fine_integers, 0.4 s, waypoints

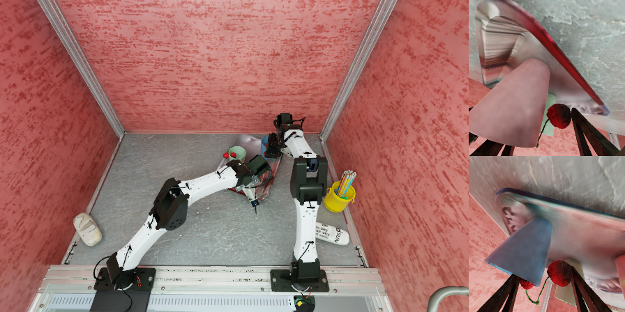R 546 -238 98, 39 26 -89, -91 24 -33, 72. L 381 -123 84, 54 -6 -84, -31 92 -26, 71. Camera -147 -69 895, 63 0 -77, 1 -100 1
54586,-23785,9768,-16906,20546,-633,7158,38133,-12264,8449,-5014,25386,-2254,7133

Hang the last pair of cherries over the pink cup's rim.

54475,-23674,8806,-16955,20399,-688,6090,38561,-12157,9630,-5295,24963,-2678,6058
